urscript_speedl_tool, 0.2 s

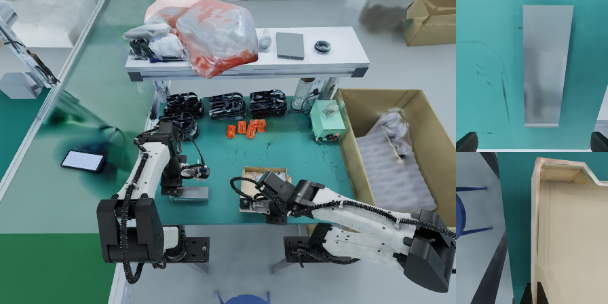R 115 776 230, -25 96 14, 8 -12 99, 2. L -182 739 322, 2 100 -1, 1 -1 -100, 92. Camera 844, -1 86 51, 100 2 0

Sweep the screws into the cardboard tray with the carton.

speedl(in_tool([-0.039, 0.054, 0.084, 0.00, 0.03, 0.03]), a=5) # right
rq_move(255) # right
speedl(in_tool([-0.002, 0.000, -0.003, 0.00, 0.00, 0.00]), a=5) # left
rq_move(3) # left
